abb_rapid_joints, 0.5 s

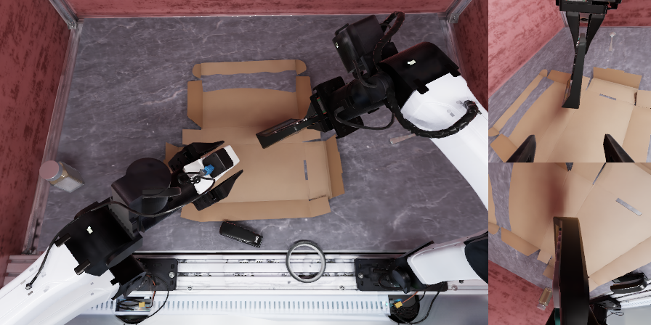R joints 27 95 89 -66 -20 91, 297 -89 204, 10 43 -90, -85 -43 -30, 15. L joints -47 44 35 -14 2 19, 204 78 237, 60 -70 -39, -80 -53 -28, 60. Camera 19 38 786, 31 1 -95, 0 -100 -2
T_ROB_R: MoveAbsJ [27.1,94.6,89.0,-66.3,-20.4,90.9], vmax, fine, tool0;
T_ROB_R: g_MoveTo 15.2;
T_ROB_L: MoveAbsJ [-46.8,43.9,34.9,-13.9,2.4,18.6], vmax, fine, tool0;
T_ROB_L: g_MoveTo 60.3;

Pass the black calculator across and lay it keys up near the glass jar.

T_ROB_R: MoveAbsJ [30.9,95.8,91.0,-63.1,-24.1,93.1], vmax, fine, tool0;
T_ROB_R: g_MoveTo 0.0;
T_ROB_L: MoveAbsJ [-45.3,50.1,37.8,-10.6,5.0,23.2], vmax, fine, tool0;
T_ROB_L: g_MoveTo 60.2;
